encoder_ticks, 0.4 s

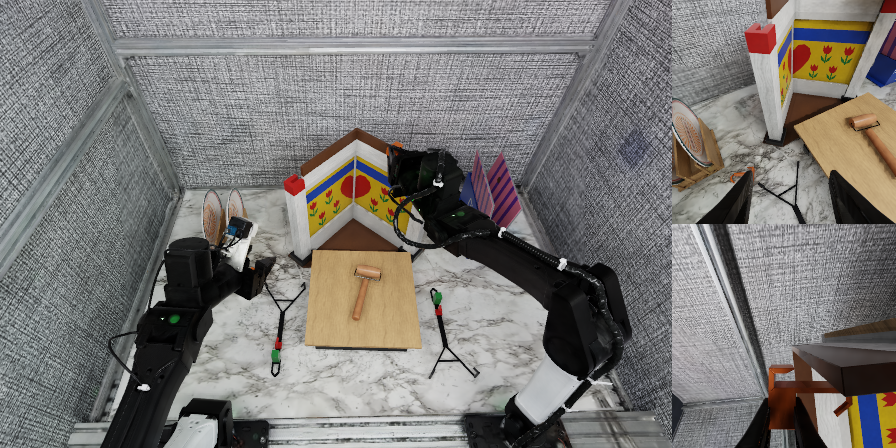R joints 29 98 79 16 11 96, 494 -71 354, 95 31 -5, -8 7 -99, 17. L joints -5 47 44 -24 22 11, 284 216 266, 79 -45 -42, -50 -87 -1, 56. Camera -151 66 873, 65 -1 -76, -2 -100 0
2377,3162,2943,2228,2170,3135,17,1991,2581,2549,1770,2299,2174,56

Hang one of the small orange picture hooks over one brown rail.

2377,3163,2943,2233,2183,3134,2,1991,2581,2549,1770,2299,2174,56
